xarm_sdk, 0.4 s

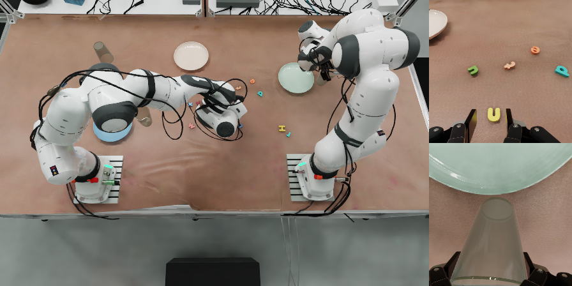R 494 -660 84, -16 -61 -78, 98 -20 -4, 79. L 322 -121 73, 70 -12 -70, -18 -98 0, 42. Camera -276 -23 1193, 33 -2 -94, -2 -100 1
right.set_servo_cartesian([494.0, -660.4, 84.0, -176.9, 39.0, 80.2])
right.set_gripper_position(761)
left.set_servo_cartesian([322.3, -121.3, 73.2, -179.9, -45.3, -10.2])
left.set_gripper_position(397)

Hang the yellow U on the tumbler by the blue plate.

right.set_servo_cartesian([507.9, -669.4, 82.2, -179.6, 42.2, 79.5])
right.set_gripper_position(551)
left.set_servo_cartesian([322.3, -121.5, 73.3, -179.9, -45.3, -10.2])
left.set_gripper_position(393)
